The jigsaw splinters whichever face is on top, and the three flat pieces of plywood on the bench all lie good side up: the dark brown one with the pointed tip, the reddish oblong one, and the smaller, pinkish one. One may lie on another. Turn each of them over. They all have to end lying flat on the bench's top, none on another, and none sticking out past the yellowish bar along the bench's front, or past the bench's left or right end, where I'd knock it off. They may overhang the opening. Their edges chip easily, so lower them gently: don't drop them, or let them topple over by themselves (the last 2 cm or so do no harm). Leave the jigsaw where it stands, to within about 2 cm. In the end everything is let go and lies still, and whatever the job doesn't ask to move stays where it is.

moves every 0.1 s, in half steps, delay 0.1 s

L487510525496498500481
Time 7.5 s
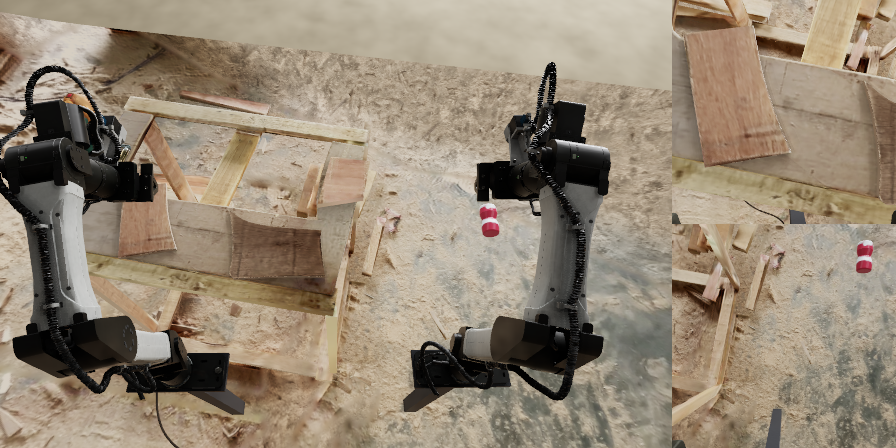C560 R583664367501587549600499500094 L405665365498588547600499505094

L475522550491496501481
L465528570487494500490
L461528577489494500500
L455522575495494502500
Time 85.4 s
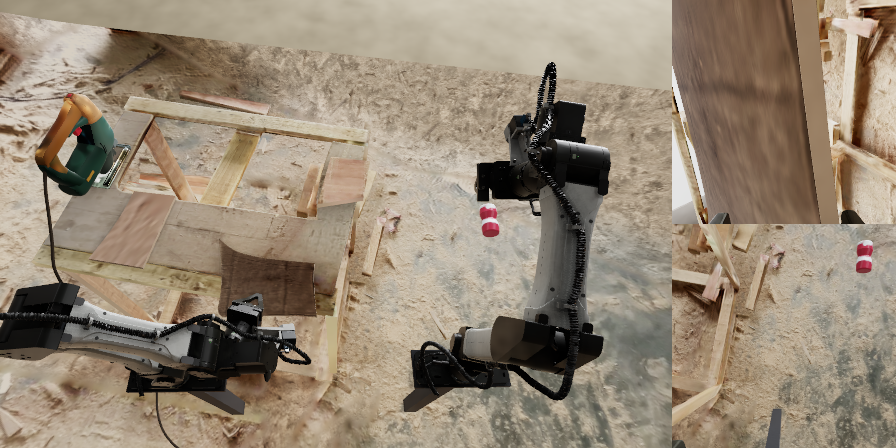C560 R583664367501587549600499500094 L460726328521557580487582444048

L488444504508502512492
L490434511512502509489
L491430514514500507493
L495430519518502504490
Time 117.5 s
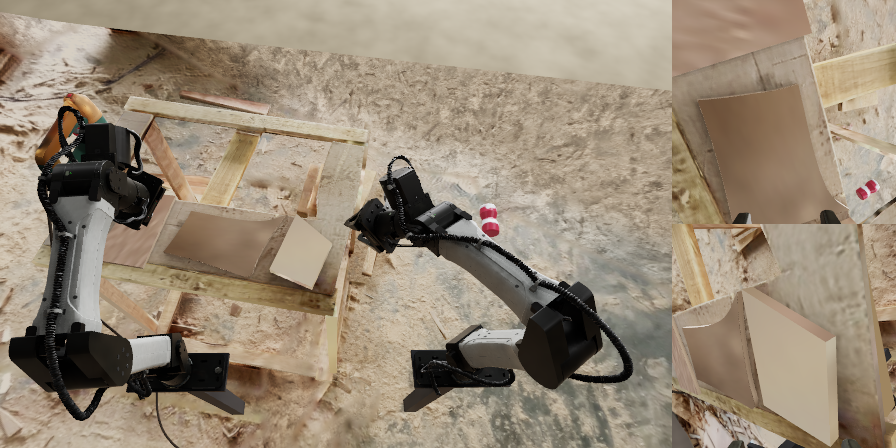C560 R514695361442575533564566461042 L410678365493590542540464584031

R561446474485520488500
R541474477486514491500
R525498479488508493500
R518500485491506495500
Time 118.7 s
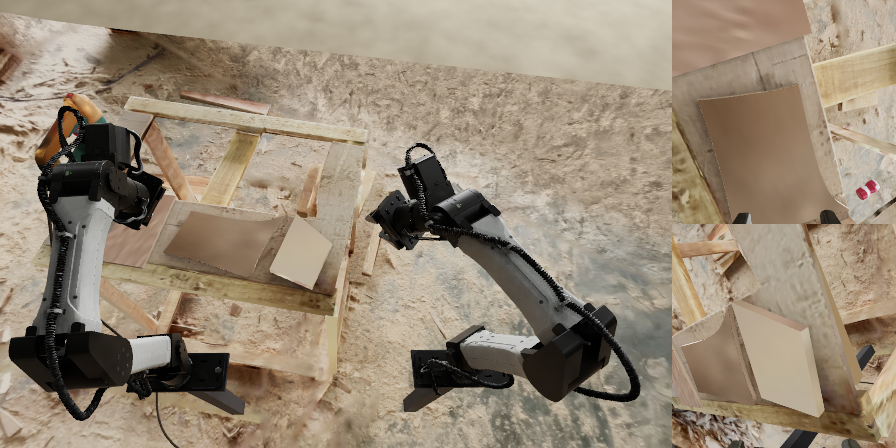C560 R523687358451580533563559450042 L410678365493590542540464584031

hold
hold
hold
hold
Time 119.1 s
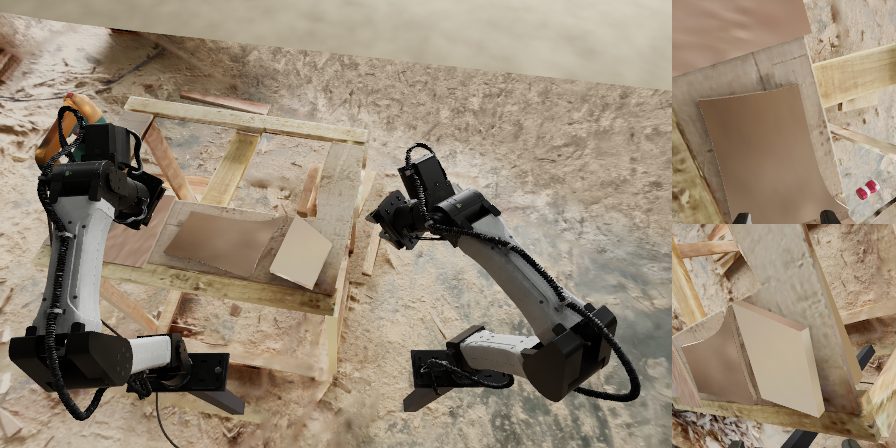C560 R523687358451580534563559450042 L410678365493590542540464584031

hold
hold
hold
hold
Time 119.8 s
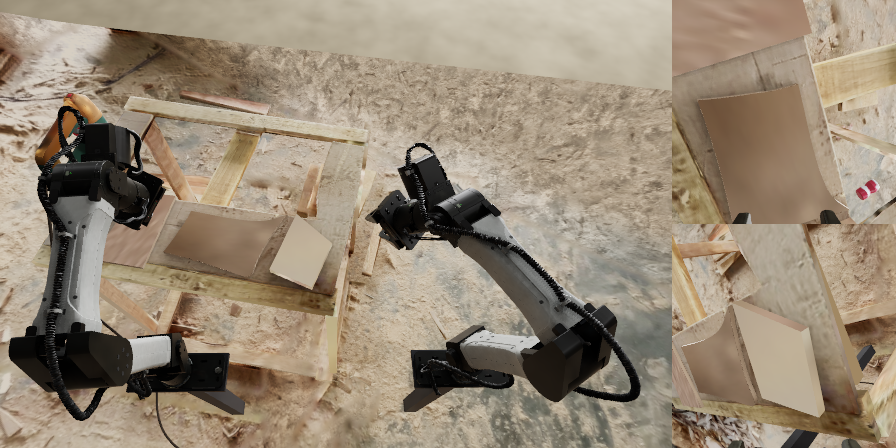C560 R523687358451580534563559450042 L410678365493590542540464584031

done
